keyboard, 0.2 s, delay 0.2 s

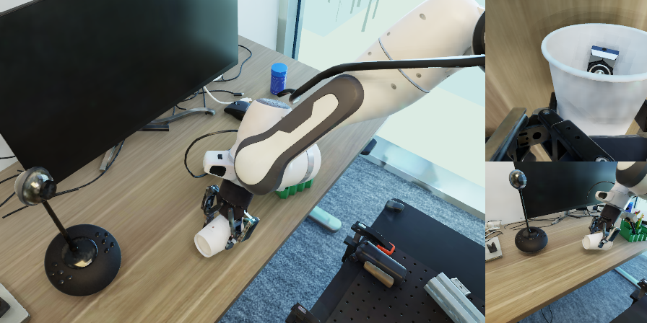R -57 782 456, -34 87 -36, 71 -1 -70, 72. Camera 842, 0 75 66, 100 0 0

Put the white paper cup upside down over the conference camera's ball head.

> a10 r5 s10 k4 j3 x1
